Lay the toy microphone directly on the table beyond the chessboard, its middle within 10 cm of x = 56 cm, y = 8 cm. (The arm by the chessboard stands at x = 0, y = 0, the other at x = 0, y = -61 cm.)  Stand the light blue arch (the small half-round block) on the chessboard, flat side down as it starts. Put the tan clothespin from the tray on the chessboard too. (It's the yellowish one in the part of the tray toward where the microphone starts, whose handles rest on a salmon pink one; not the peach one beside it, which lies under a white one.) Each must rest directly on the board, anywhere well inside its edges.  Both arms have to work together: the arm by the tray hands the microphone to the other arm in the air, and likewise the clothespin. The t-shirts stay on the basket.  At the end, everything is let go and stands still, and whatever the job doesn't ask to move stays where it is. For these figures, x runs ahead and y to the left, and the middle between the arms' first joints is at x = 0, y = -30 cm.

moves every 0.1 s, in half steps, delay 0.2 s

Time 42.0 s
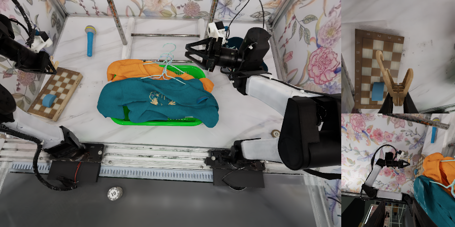C568 R508609348403500523505598517040 L379645350512598513598490485016

L479582487490514508490
L495568488494508500490
L502558492496504498490
L506554490496502496490
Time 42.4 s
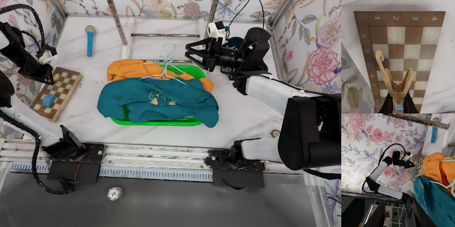C568 R508609348403500523505598517040 L369659349499600501596501473016

L507544486494500494490
L509534486494500492490
L511526483494500492490
L513524481492498490490
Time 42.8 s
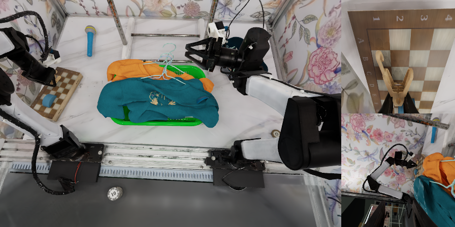C568 R508609348403500523505598517040 L368663350497600502596504471016

L515524477492498490490
L515524477492498490490
L515520479492498490490
L511512487496500492490
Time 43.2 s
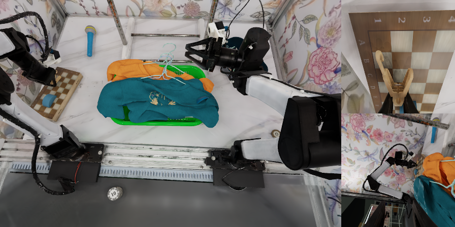C568 R508609348403500523505598517040 L368665350497600502596503471016

L510504496498500494490
L508502498
L506500500
L504500498
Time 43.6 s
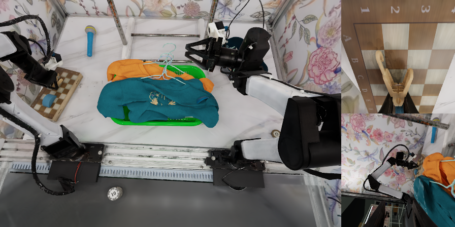C568 R508609348403500523505598517040 L369667348499600500596501472016

hold
hold
hold
hold
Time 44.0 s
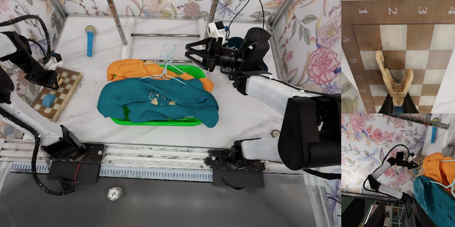C568 R508609348403500523505598517040 L369667348500600500596500472016

hold
hold
L500498502500500500525
L500498502500500500525
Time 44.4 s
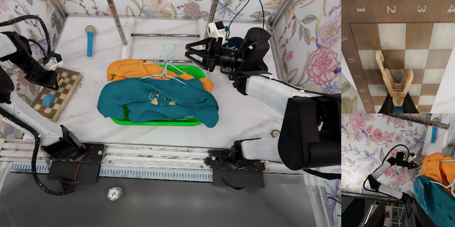C568 R508609348403500523505598517040 L370667348501600499596499472016

L500494502500500500519
L498492502
L498464504
L496434506
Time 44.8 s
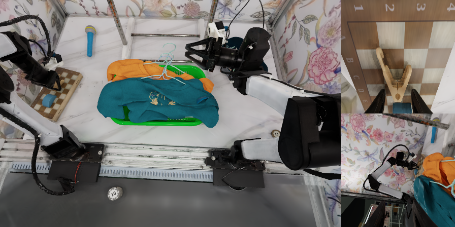C568 R508609348403500523505598517040 L370667347501600499596499472039

L496388508504500502514
L496352506504500504514
L502356496504500504514
L505376488502500502507
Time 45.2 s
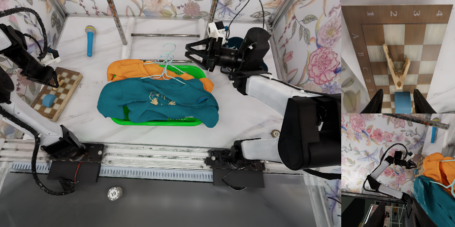C568 R508609348403500523505598517040 L369659349502600498596498472049

L511428477
L509462480
L507478486
L502480494
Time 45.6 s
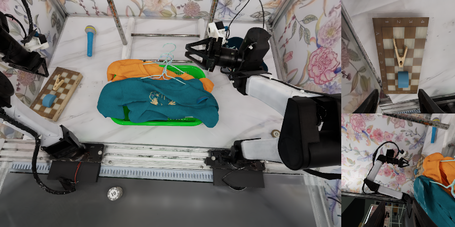C568 R508609348403500523505598517040 L369643349501600499596499472059

L500480500
L498480502506500504500
L498480504506500504500
L496482504506500504500
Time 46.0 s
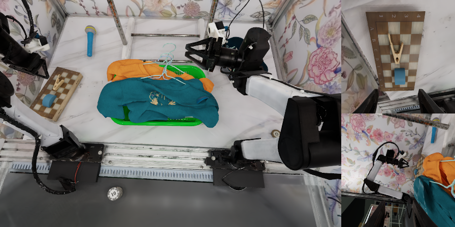C568 R508609348403500523505598517040 L370643348502600497596497472059

L498488504
L498496502
hold
hold
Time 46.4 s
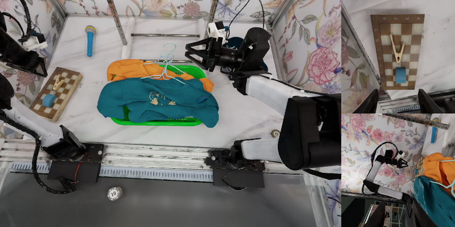C568 R508609348403500523505598517040 L370640348501600499596499472059

hold
hold
hold
hold
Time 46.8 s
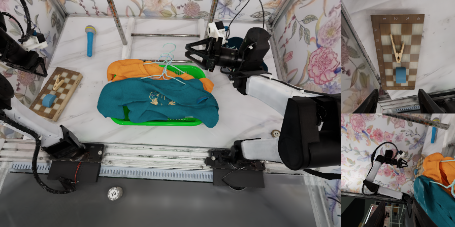C568 R508609348403500523505598517040 L370640348501600499596499472059

hold
hold
hold
hold
